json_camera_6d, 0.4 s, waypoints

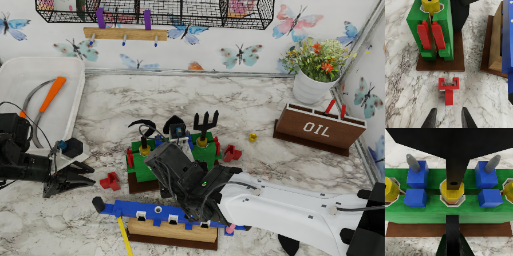R -32 97 679, -19 -11 98, 98 -13 17, 14. L -246 114 681, 76 24 60, 21 79 -57, 29. Camera 698, 6 -59 -80
{"right": {"position": [-0.032, 0.097, 0.679], "rotation": [-0.105, -0.986, -0.131, 0.977, -0.127, 0.173], "gripper": 0.014}, "left": {"position": [-0.246, 0.114, 0.681], "rotation": [0.612, -0.560, -0.559, 0.205, 0.794, -0.572], "gripper": 0.029}}

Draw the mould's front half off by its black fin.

{"right": {"position": [-0.024, 0.128, 0.668], "rotation": [-0.103, -0.978, -0.184, 0.976, -0.135, 0.170], "gripper": 0.000}, "left": {"position": [-0.245, 0.115, 0.682], "rotation": [0.606, -0.565, -0.560, 0.212, 0.793, -0.570], "gripper": 0.030}}
